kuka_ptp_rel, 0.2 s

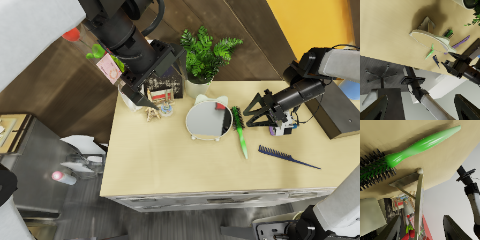R joints -9 115 81 -77 -47 93, 317 -239 107, -11 76 -64, -90 19 39, 56. L joints -35 116 128 -86 27 -75, 304 4 262, -6 -52 -85, 60 -70 38, 89. Camera 50 9 556, 52 -7 -85, -7 -100 3

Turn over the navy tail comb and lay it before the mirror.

R: PTP_REL {A1 -1.16, A2 -4.57, A3 -4.10, A4 2.59, A5 7.61, A6 1.05}
R: GRIP(55.4)
L: GRIP(89.5)
